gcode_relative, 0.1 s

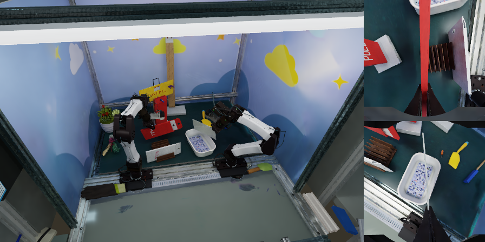R 131 -207 213, 48 22 -85, 56 -82 10, 1. L 245 174 181, 6 -34 -94, -100 -3 -6, 9. Camera -795 143 1051, 77 -12 -62, -15 -99 0

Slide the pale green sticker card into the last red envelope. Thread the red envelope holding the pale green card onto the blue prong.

T1 G91 G1 X1.2 Y-4.9 Z2.4 A0.0 B0.3 C2.5 S0.0
T2 G91 G1 X0.0 Y0.0 Z0.0 A0.0 B0.0 C0.0 S0.0
